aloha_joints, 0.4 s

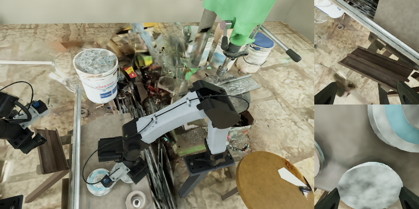R joints 84 108 69 -50 -1 -35, 31 -67 29, -1 1 -100, 87 49 0, 86. L joints -40 60 43 -44 0 16, 198 235 133, 37 -32 -87, -80 -59 -13, 92. Camera -229 -3 739, 59 -27 -76, -28 -95 13
[-0.693, 1.046, 0.755, -0.770, 0.006, 0.277, 1.00, 1.469, 1.892, 1.210, -0.879, -0.014, -0.608, 0.93]

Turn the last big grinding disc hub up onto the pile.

[-0.794, 0.993, 0.734, -0.752, 0.071, 0.137, 1.00, 1.469, 1.825, 1.214, -0.903, -0.012, -0.615, 0.82]
